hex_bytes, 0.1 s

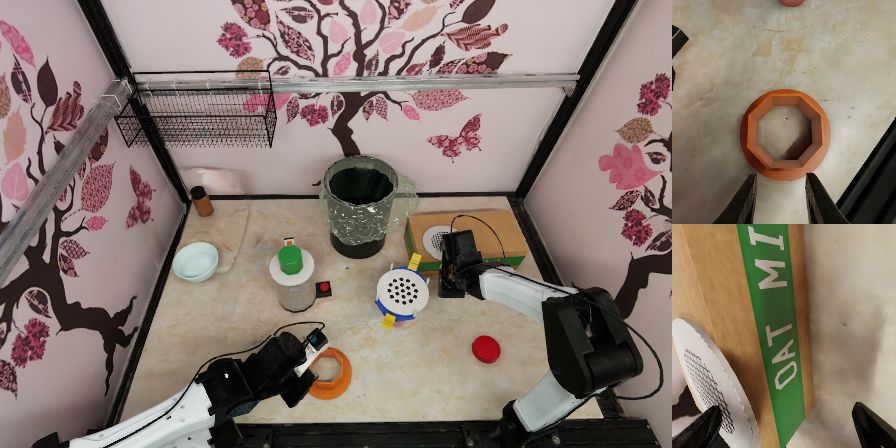R 293 819 539, 7 77 63, -6 63 -77, 91. L -69 809 264, 46 80 39, 65 0 -76, 36. Camera 905, -1 76 65, 100 1 0

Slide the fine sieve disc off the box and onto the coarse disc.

8097F47908017F17F10008008008008008008009AA
